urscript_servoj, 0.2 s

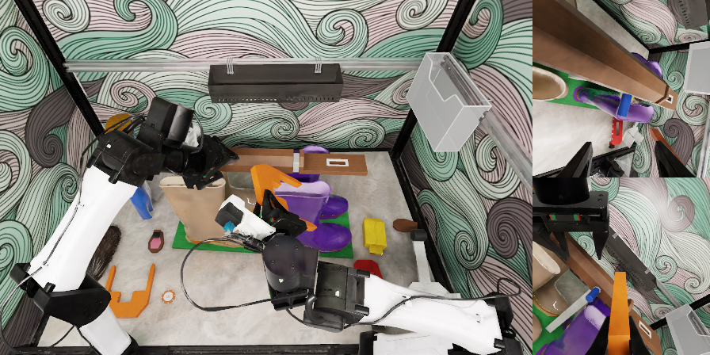R joints 77 66 68 -6 66 -43, 213 -49 420, 98 19 -2, 14 -68 72, 14. L joints -35 99 128 -73 12 -63, 328 40 386, 47 -56 -68, 21 -67 71, 57. Camera -127 -56 888, 64 1 -77, 0 -100 -1
servoj([1.3356, 1.1586, 1.1877, -0.0960, 1.1470, -0.7506]) # right
rq_move(217) # right
servoj([-0.6162, 1.7262, 2.2373, -1.2781, 0.2046, -1.0996]) # left
rq_move(100) # left

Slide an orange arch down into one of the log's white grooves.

servoj([1.2428, 1.1936, 1.2852, -0.0356, 1.0448, -0.7260]) # right
rq_move(255) # right
servoj([-0.6142, 1.7191, 2.2324, -1.2507, 0.2048, -1.0967]) # left
